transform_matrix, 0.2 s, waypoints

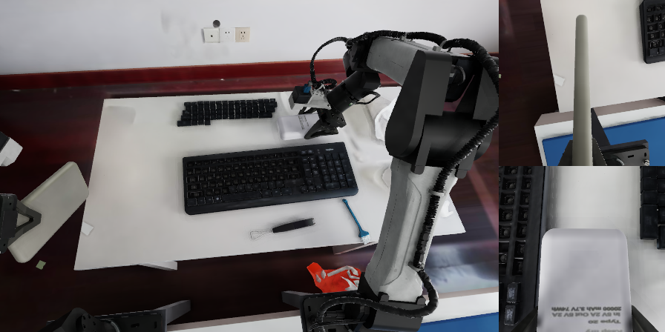R 432 -211 43, -7 57 -82, 100 6 -4, 65. L 182 284 221, 28 -11 -95, -12 -99 8, 11. Camera 72 -9 599, 41 -8 -91, -9 -100 4
right matrix: -0.028 0.997 -0.068 0.432 0.823 0.062 0.565 -0.211 0.568 -0.041 -0.822 0.043; gripper: 0.065
left matrix: 0.953 -0.118 0.280 0.182 -0.089 -0.990 -0.113 0.284 0.290 0.083 -0.953 0.221; gripper: 0.011

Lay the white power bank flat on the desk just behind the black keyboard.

right matrix: -0.037 0.998 -0.047 0.444 0.817 0.057 0.574 -0.209 0.576 -0.017 -0.817 0.044; gripper: 0.024
left matrix: 0.953 -0.118 0.281 0.182 -0.089 -0.990 -0.114 0.284 0.291 0.083 -0.953 0.221; gripper: 0.000
